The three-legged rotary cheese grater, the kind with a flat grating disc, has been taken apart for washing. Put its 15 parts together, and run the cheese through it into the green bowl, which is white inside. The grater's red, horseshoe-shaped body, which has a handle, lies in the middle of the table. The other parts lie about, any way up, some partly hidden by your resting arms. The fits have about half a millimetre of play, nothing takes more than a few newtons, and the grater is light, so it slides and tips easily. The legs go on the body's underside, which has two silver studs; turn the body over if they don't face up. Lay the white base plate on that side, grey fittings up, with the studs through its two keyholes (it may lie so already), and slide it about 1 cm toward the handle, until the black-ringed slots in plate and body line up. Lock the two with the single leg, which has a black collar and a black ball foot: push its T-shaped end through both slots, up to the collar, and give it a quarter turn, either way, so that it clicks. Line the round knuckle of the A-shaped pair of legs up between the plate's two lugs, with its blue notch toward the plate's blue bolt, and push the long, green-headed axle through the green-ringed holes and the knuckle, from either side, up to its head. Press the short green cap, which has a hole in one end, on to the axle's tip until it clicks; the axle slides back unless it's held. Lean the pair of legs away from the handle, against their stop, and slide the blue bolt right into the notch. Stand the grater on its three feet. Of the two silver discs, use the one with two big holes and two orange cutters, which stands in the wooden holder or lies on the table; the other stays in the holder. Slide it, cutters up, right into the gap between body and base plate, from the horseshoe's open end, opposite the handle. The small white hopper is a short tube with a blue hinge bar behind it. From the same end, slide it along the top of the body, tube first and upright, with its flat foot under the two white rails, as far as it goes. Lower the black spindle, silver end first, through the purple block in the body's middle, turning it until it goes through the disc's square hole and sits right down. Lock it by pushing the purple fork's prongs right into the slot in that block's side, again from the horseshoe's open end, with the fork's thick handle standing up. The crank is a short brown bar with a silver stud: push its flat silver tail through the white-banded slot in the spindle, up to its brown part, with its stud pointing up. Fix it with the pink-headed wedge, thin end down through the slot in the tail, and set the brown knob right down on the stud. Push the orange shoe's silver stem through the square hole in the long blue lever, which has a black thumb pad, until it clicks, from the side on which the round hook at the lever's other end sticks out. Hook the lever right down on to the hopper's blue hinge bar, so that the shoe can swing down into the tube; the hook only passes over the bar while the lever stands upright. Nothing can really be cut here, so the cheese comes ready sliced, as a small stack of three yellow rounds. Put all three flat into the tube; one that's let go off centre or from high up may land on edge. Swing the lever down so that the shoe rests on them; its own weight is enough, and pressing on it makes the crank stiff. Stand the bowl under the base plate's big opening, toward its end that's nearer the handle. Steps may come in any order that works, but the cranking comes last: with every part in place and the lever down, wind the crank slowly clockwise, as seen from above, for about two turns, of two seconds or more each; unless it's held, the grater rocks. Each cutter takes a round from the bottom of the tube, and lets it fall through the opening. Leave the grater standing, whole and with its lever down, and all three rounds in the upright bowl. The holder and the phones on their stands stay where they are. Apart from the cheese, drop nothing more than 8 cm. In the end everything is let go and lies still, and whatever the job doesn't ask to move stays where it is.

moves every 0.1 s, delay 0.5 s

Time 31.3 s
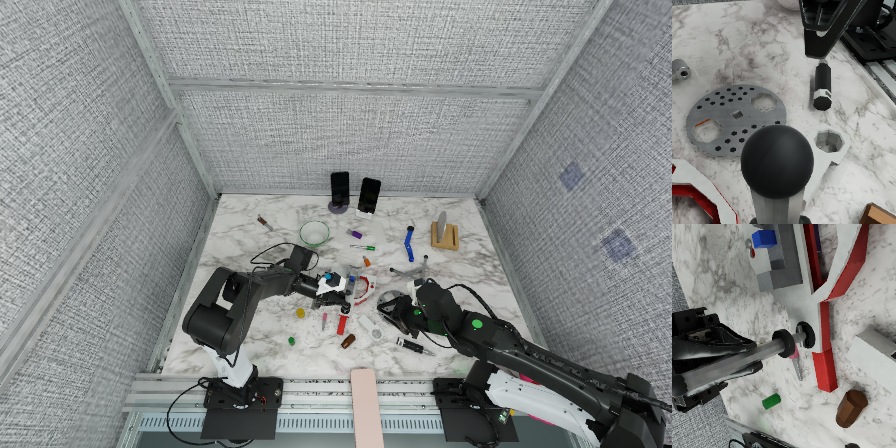C553 R532690318434564538555577467034 L511699328592533479478501402012

L499506499
L499507499
L499508498
L499509499
L498509498
L498508498497499502490
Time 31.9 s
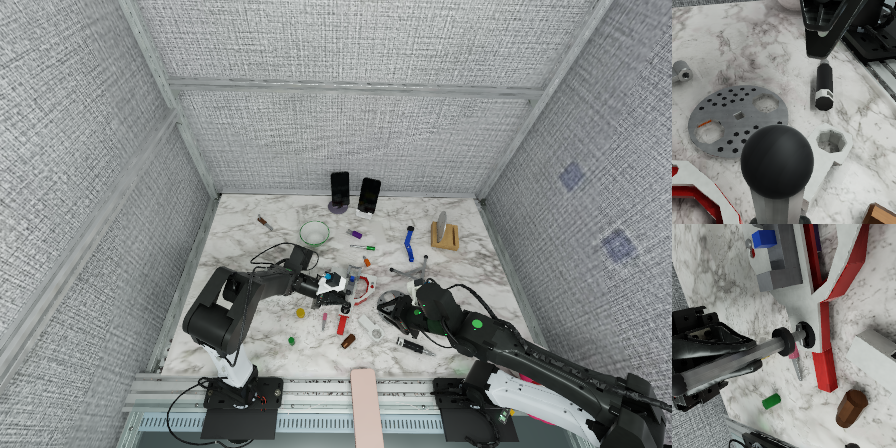C553 R532690318434564538555577467034 L511699329592533480478502403012

L498509498497499503490
L498509498497499503490
L498509498497499503490
L498509498497499503490
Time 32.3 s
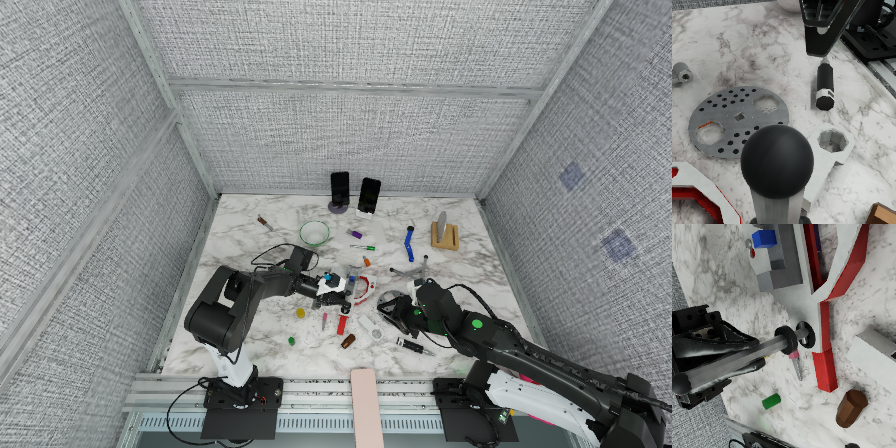C553 R532690318434564538555577467034 L511699329593531479477503403012

L498508498498499503490
L498508498498499503490
L498508498498499504490
L498508499498499504490
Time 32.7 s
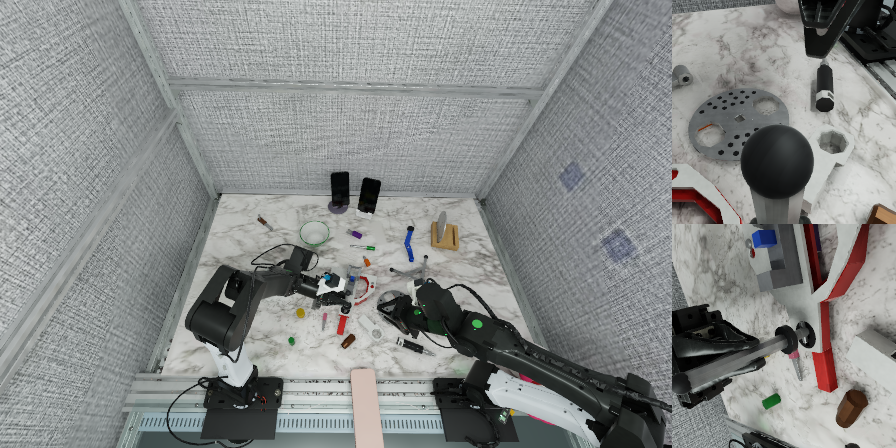C553 R532690318434564538555577467034 L511699329593531479477503403012

L498508499498499504490
L498508499498499504490
L498508499498498504490
L498507499498498503490
L498507499498498503490
L498507499498498504490
L498507500497498504490
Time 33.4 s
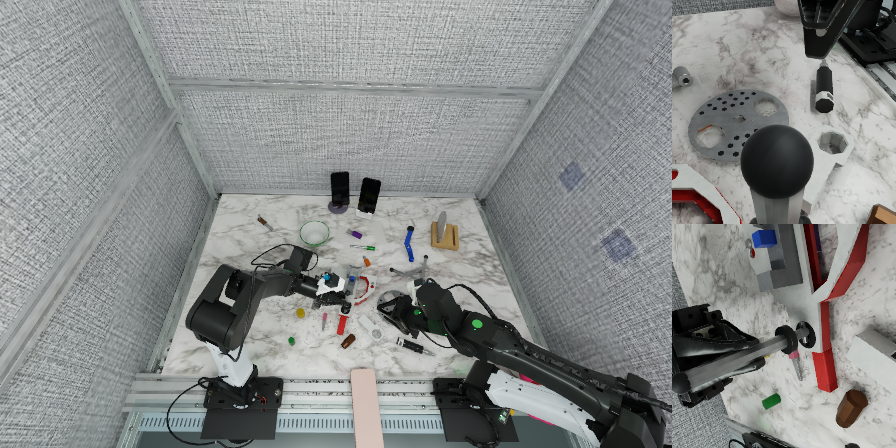C553 R532690318434564538555577467034 L511699329593530479477503403012

L498507500497498504490
L498507500497498504490
L498507500497498504490
L498507500497498504490
